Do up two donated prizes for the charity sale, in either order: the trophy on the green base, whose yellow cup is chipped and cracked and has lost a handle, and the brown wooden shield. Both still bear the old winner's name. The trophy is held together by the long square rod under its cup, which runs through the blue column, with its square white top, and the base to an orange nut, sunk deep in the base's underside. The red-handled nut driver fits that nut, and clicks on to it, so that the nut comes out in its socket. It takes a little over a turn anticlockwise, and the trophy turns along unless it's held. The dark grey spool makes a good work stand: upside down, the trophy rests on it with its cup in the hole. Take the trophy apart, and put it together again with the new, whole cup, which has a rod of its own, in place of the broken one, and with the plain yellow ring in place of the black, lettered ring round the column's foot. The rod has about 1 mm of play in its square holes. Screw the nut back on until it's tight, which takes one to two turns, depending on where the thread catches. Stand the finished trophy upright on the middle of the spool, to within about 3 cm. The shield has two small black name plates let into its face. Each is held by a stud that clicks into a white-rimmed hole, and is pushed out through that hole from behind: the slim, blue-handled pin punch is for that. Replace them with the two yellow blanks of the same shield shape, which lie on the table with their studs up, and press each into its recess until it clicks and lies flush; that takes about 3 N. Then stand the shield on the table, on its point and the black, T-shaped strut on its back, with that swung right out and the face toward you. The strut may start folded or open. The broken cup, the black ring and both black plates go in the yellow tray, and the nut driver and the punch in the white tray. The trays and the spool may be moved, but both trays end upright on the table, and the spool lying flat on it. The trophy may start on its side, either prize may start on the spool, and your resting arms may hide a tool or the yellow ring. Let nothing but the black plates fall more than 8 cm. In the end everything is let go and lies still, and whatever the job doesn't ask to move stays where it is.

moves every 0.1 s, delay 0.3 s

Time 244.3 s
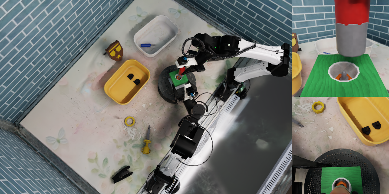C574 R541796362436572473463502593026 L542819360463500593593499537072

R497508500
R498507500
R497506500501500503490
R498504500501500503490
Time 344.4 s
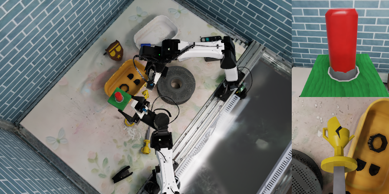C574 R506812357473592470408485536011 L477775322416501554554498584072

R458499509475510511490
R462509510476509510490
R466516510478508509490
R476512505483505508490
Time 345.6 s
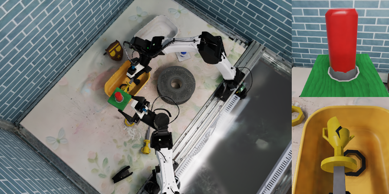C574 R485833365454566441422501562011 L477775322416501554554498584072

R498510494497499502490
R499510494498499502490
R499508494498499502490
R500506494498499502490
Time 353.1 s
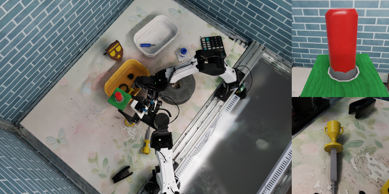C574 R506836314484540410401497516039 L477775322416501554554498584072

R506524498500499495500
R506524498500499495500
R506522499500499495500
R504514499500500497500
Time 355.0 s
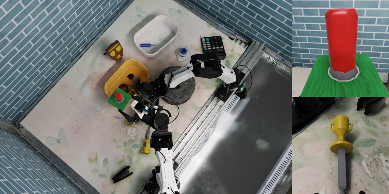C574 R508843307489539409401501512039 L477775322416501554554498584072

R486509491502504502500
R486507492503504502500
R486506492503504502500
R487507492503504502500
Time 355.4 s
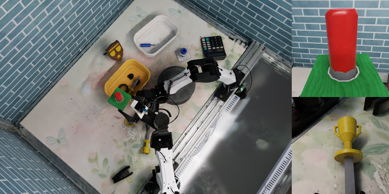C574 R508847300491539408401503511039 L477775322416501554554498584072

R487507493502503502500
R488507494502503502500
R487507494502503503500
R488505495503503503500
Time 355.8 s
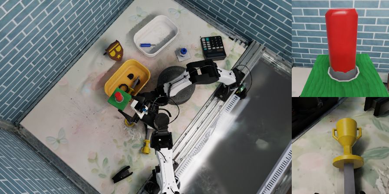C574 R508848297491539408401503511039 L477775322416501554554498584072

R488504497503503503500
R488503499503504503500
R488503501502504503500
R489503501502504502500
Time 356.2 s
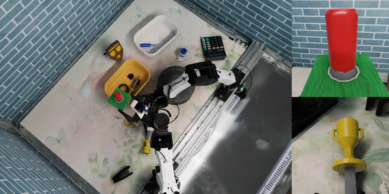C574 R508849295491539408401503511039 L477775322416501554554498584072

R490504501502503502474
R492503501502503501474
R494502501502502501485
R496500500
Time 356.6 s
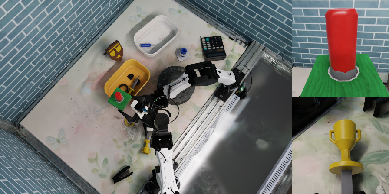C574 R506849295489539409401502513027 L477775322416501554554498584072

R498499500
hold
R501501500500499500488
R501501500500499500488
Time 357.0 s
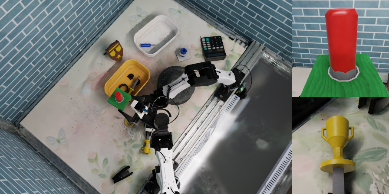C574 R504850295487541410401501515013 L477775322416501554554498584072

R501500500500499500489
R502500500500499500489
R502500500500499500490
hold
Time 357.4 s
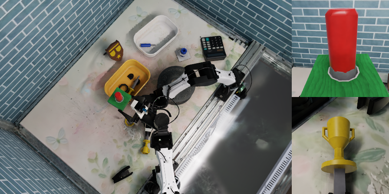C574 R504850295487541410401500515012 L477775322416501554554498584072

hold
hold
hold
hold
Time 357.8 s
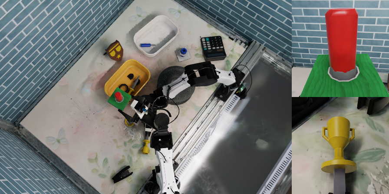C574 R504850295487541410401500514012 L477775322416501554554498584072

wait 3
R502494502501501497490 L497496496497499500490
R503488503504502496490 L495492493495498499490
R501483506509504497490 L492479486496496499490
R500478508513505500490 L490463481499495500490
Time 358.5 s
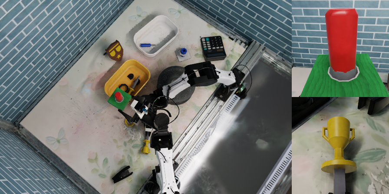C574 R504850295487541410401500514012 L477775322416501554554498584072

R496476508515506503490 L491458480502495500490
R493473509517506507490 L491459477502495500490
R491470510518506509490 L492463475501495500490
R491468512519505511490 L492465473500495500490
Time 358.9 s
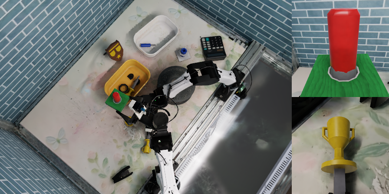C574 R506849297488550414402505517012 L474767318414502551551499586072

R493464516522505512490 L493465470500495500490
R496462520525505513490 L494466468499495500490
R501460524527504513490 L495472470498495499490
R503460527528503513490 L497478473497496499490
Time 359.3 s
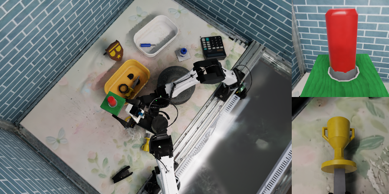C574 R506846299485562423402500520012 L472756312412500547547497588072

R506461532529502512490 L498488481496497499490
R509463536529501511490 L498494486496498499490
R513464539530500510490 L498499491497498499490
R515463541530500509490 L499499494
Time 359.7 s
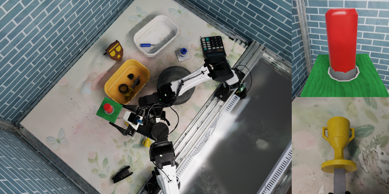C574 R508837305478580444403486518012 L471745303410499543543496590072

R517462542530499509490 L500497496
R518461543529498509490 L500496496
R512468534522499508490 L500495496
R513468535522498507490 L500495496
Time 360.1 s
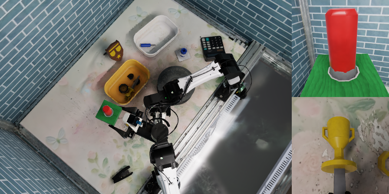C574 R514831315475591467403477511012 L470746301409501543542498591072

R514467537523498507490 L500495496
R512470532519498507490 L500496497
R514465534520497507490 L500498497
R515463537521496507490
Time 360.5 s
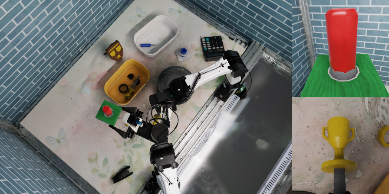C574 R519826323474595484403475503012 L470745301409501543542498591072

R513468532519497506490
R515467535520496505490
R517466538522496505490
R514469533520497505490
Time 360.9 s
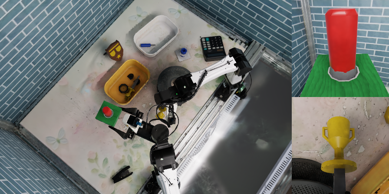C574 R525820332474597502404474493012 L470745300409501542542498591072

R516467536521496505490
R518466539523495504490
R520465543525494503490
R522465545526494502490
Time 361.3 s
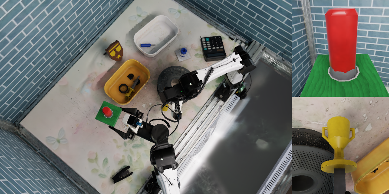C574 R530814340474595517404477484012 L470745300409501542542498591072

R521470545526494500490
R520476544526494498490
R518485541524494496490
R518493539522495494490
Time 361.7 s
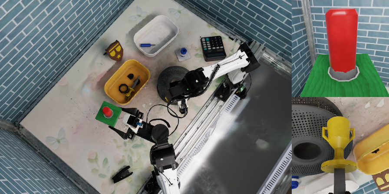C574 R534808349473591531405481475012 L470745300409501542542498591072

R516501535518497493490
R513505531516498493490
R509501525512499496490
R505503520510499499490
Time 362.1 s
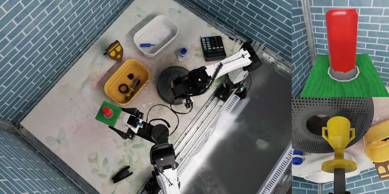C574 R540807357477586545406494465012 L470745300409501542542498591072

R503505515508499501490
R502504514507500502490
R500502513506500503490
R498500512506500504490
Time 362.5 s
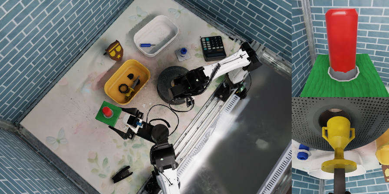C574 R542810360481585549407500464012 L470745300409501542542498591072

R499501512506500504490
R500500512506500504490
R500500512506500504490
R500502512506500503490
